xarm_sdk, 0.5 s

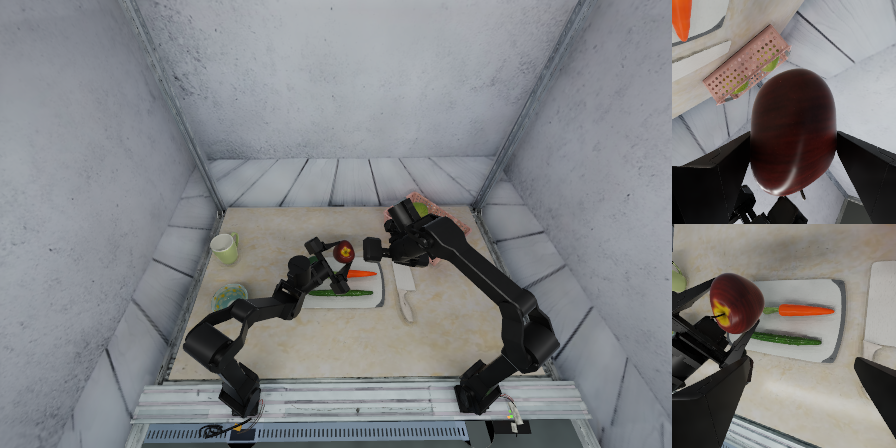R 311 -79 239, 31 36 -88, 10 -93 -34, 86. L 365 32 193, 70 -71 -10, 61 52 60, 64. Camera -128 57 902, 66 0 -76, -1 -100 -1
right.set_servo_cartesian([311.2, -78.5, 239.2, -158.8, -19.2, -1.3])
right.set_gripper_position(850)
left.set_servo_cartesian([365.3, 32.1, 193.4, 99.1, 52.9, 51.7])
left.set_gripper_position(635)

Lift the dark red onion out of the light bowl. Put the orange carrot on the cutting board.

right.set_servo_cartesian([300.9, -90.8, 261.5, -167.8, -35.9, 31.2])
left.set_servo_cartesian([337.2, -43.6, 192.8, 99.1, 52.8, 43.2])
left.set_gripper_position(580)
